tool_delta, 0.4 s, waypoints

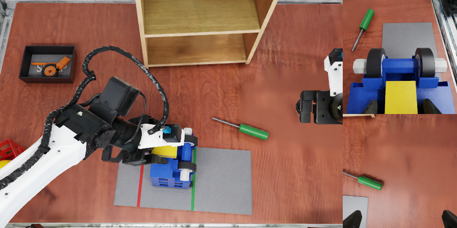R 333 644 279, 0 91 42, 100 0 1, 93. L -15 708 198, 69 73 -6, -9 0 -100, 53. Camera 855, 0 93 37, 100 0 0

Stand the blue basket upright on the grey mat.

R500500500500500500501 L501500501500500500495
